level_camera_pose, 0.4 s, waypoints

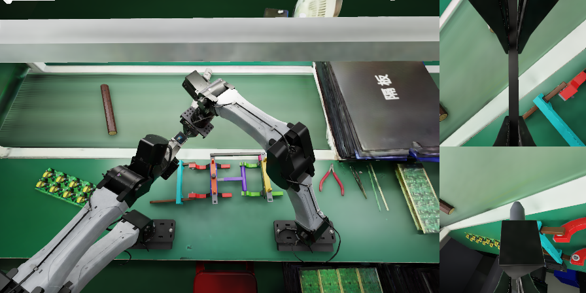R -125 636 308, -55 82 -16, 73 37 -58, 9. L -181 638 239, 8 79 61, 73 37 -58, 10. Camera 773, -1 92 38, 100 2 0
R469659327445582484573537442009 L455659310508579561573537442010

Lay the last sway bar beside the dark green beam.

R469659327445582484573537442000 L454656306508580560572537442022
